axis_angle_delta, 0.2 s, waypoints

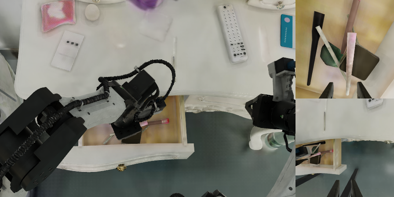R 238 -327 174, 47 23 -85, -2 -96 -27, 16. L 254 -46 -32, 6 -13 -99, -93 -36 0, 32. Camera -4 4 895, 34 -12 -93, -3 -99 11

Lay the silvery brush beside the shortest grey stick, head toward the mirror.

right position: -0.2 0.5 0.4; rotation: 0.62 -0.31 0.72 1.1; gripper: 1.6
left position: -0.3 0.0 -0.3; rotation: 0.18 0.81 -0.56 0.8; gripper: 3.1
